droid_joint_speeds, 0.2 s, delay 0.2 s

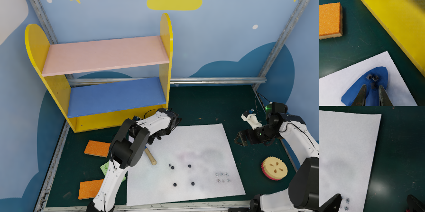R joints -13 83 63 -57 -18 -25, 293 -323 118, 27 25 -93, 26 -95 -18, 92. L joints -38 132 100 -74 -44 -112, 374 166 42, 26 67 -70, 93 -37 -1, 19. Camera -123 97 875, 64 -3 -77, -3 -100 2

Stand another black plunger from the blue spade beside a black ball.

[0.00, 0.00, 0.00, 0.00, 0.00, 0.00, 0.00, 0.01, 0.02, -0.01, 0.04, 0.00, 0.01, 0.80]
